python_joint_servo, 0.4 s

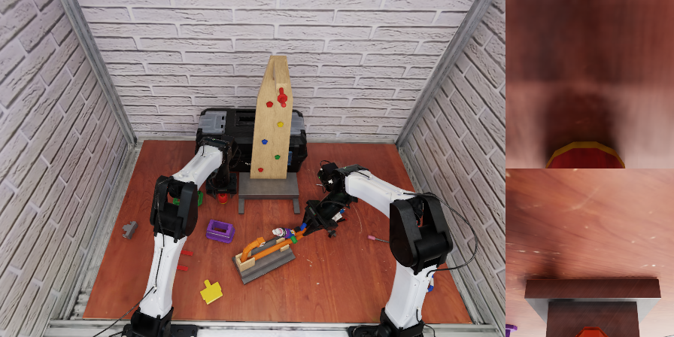R joints 18 112 80 -65 -36 78, 292 -108 74, -27 54 -80, -89 -45 0, 16. L joints -17 138 121 -73 0 -20, 447 165 34, 0 -1 -100, 4 -100 1, 55. Camera -116 65 887, 63 -1 -78, 1 -100 1
right.servo_j([0.315, 1.952, 1.404, -1.137, -0.629, 1.366])
right.gripper.move(0.016)
left.servo_j([-0.301, 2.405, 2.104, -1.267, 0.002, -0.343])
left.gripper.move(0.055)

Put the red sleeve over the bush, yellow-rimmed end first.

right.servo_j([0.309, 1.952, 1.405, -1.134, -0.625, 1.367])
right.gripper.move(0.000)
left.servo_j([-0.301, 2.405, 2.098, -1.263, 0.002, -0.343])
left.gripper.move(0.045)
